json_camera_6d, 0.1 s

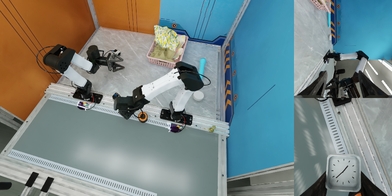R -129 78 922, -40 24 89, 56 -71 44, 57. L -159 -218 989, 98 17 -11, 0 -56 -83, 65. Camera 888, 0 -54 -84
{"right": {"position": [-0.129, 0.078, 0.922], "rotation": [-0.729, -0.668, -0.149, 0.557, -0.705, 0.438], "gripper": 0.057}, "left": {"position": [-0.159, -0.218, 0.989], "rotation": [0.199, -0.809, 0.554, 0.003, -0.564, -0.825], "gripper": 0.065}}

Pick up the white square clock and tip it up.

{"right": {"position": [-0.132, 0.059, 0.914], "rotation": [-0.716, -0.677, -0.170, 0.556, -0.701, 0.447], "gripper": 0.017}, "left": {"position": [-0.159, -0.217, 0.989], "rotation": [0.199, -0.808, 0.554, 0.003, -0.565, -0.825], "gripper": 0.065}}
